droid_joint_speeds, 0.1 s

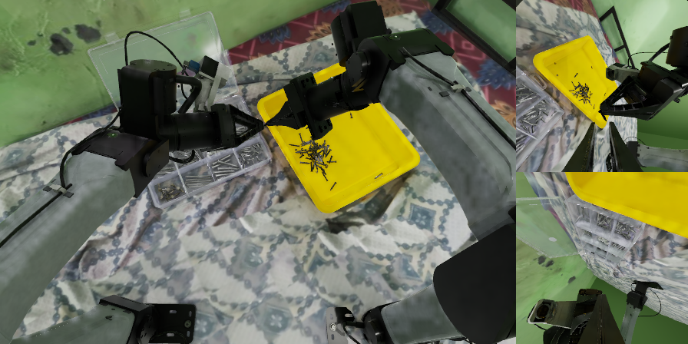R joints 13 105 90 -59 -47 71, 355 -19 183, 2 75 -66, -76 -41 -50, 2. L joints -14 84 55 -10 47 -33, 339 15 191, 33 -84 -43, -27 -52 81, 20. Camera 93 1 622, 35 1 -94, 2 -100 -1

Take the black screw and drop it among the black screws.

[0.00, 0.00, 0.00, 0.00, 0.00, 0.00, 1.00, -0.08, 0.07, 0.00, 0.12, -0.05, -0.06, 0.77]
